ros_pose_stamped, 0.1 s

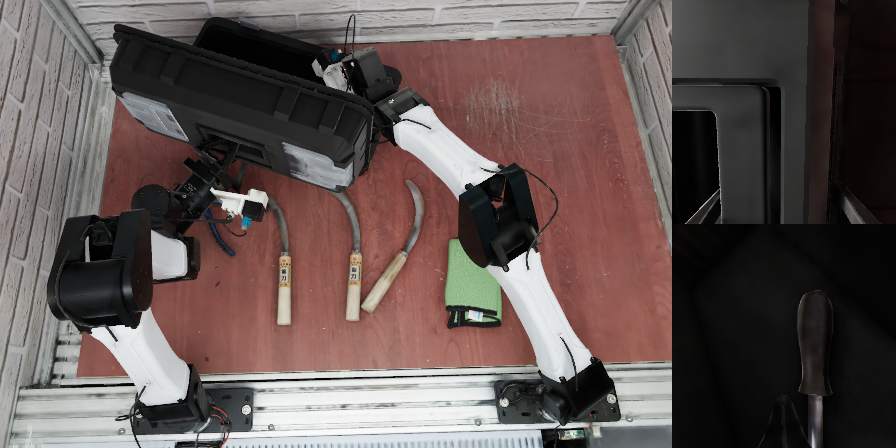R 553 86 49, 36 65 -67, 55 -72 -41, 0. L 431 220 146, 77 -64 5, 4 -3 -100, 68. Camera 10 50 915, 33 1 -94, -3 -100 -2
right_pose: {position: {x: 0.5526, y: 0.0856, z: 0.0487}, orientation: {x: -0.887, y: -0.217, z: -0.277, w: 0.301}}
right_gripper: {position: 0.0000}
left_pose: {position: {x: 0.4315, y: 0.2200, z: 0.1465}, orientation: {x: -0.291, y: 0.623, z: -0.657, w: 0.308}}
left_gripper: {position: 0.0682}

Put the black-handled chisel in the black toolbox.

right_pose: {position: {x: 0.5742, y: 0.0944, z: 0.1074}, orientation: {x: -0.847, y: -0.209, z: -0.348, w: 0.343}}
left_pose: {position: {x: 0.4309, y: 0.2200, z: 0.1492}, orientation: {x: -0.282, y: 0.619, z: -0.661, w: 0.316}}
left_gripper: {position: 0.0339}
